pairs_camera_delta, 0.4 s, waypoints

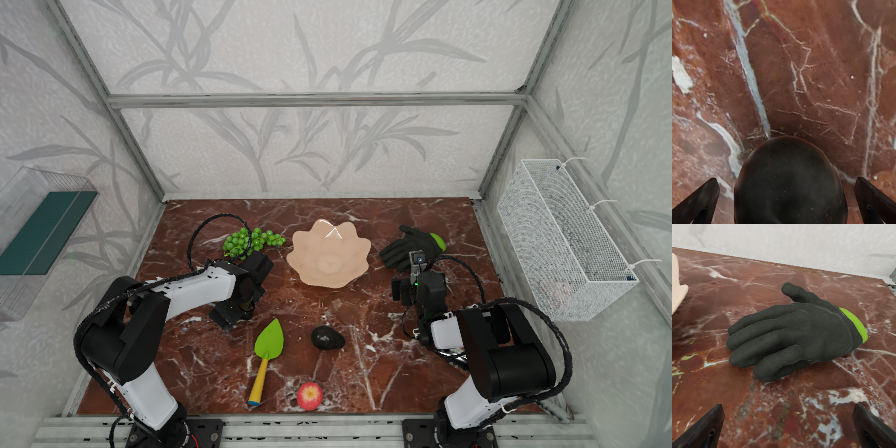R 219 144 952, 1 -40 92, 99 -13 -7, 94. L -272 230 932, -31 41 86, 58 -64 51, 94. Camera 886, -1 -64 -76

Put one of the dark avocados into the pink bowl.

R: position x=+0 y=+0 z=+0 | L: position x=-1 y=+1 z=+2 rotation rx=-0.2 ry=+0.0 rz=+0.1
